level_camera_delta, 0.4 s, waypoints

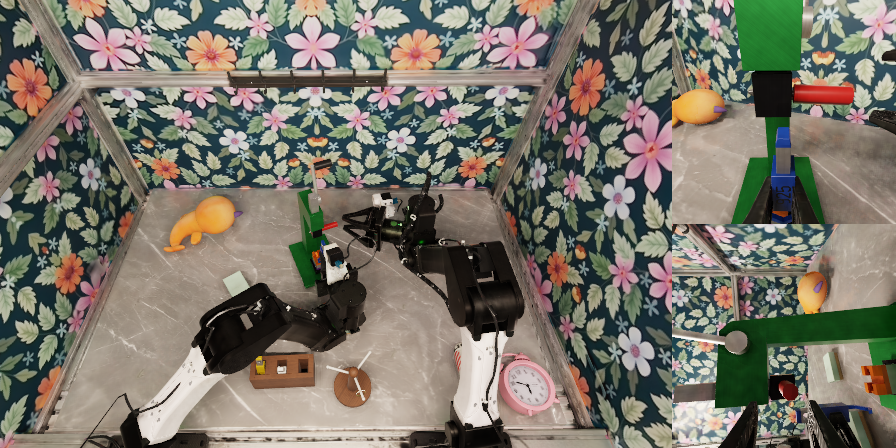R 23 708 588, -95 8 29, 7 100 -3, 34. L -34 769 534, -35 -1 93, 93 0 36, 13. Camera 885, -1 77 64, 100 1 0

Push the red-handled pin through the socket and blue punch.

R496505493504501507501 L496504500500499500487
